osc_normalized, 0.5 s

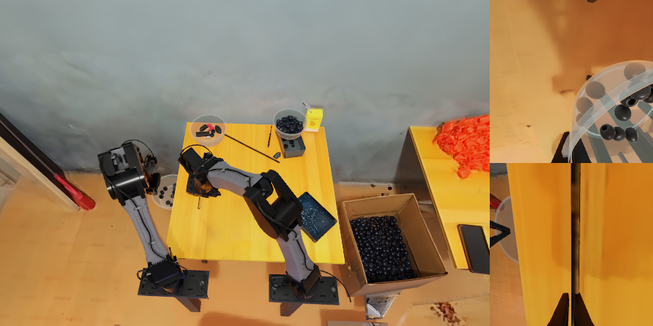R 301 150 56, 25 25 -94, 0 -97 -26, 7. L 350 354 -68, -1 -16 -99, 3 -99 16, 3. Camera -187 -27 1000, 54 2 -84, 5 -100 0

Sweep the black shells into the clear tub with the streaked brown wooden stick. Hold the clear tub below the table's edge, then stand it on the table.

[0.052, -0.346, 0.008, -0.146, -0.018, 0.000, 1.00, 0.000, 0.000, 0.000, 0.000, 0.000, 0.000, 1.00]
